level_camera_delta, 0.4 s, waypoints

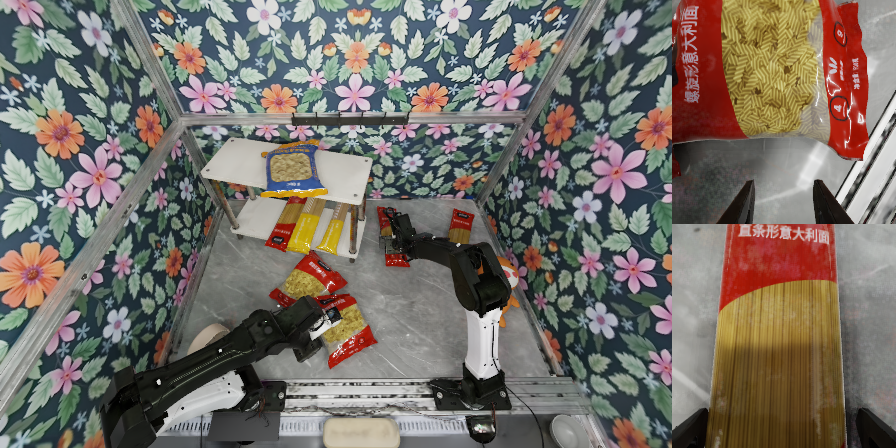R 221 877 608, -1 81 59, 100 -2 5, 94. L -64 801 232, 36 91 19, 48 0 -88, 40. Camera 897, -1 78 63, 100 1 0

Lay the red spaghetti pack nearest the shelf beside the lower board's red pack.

R498513500502502502460 L500500500500500500502
